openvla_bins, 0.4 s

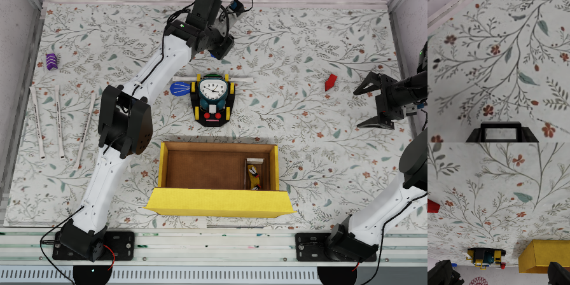R 379 -88 835, -53 25 81, -4 95 -31, 91. L 39 -295 939, 47 -21 85, 69 70 -21, 31. Camera 867, 1 -31 -95

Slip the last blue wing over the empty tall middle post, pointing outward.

129 128 128 128 129 128 255 139 132 105 127 127 122 56
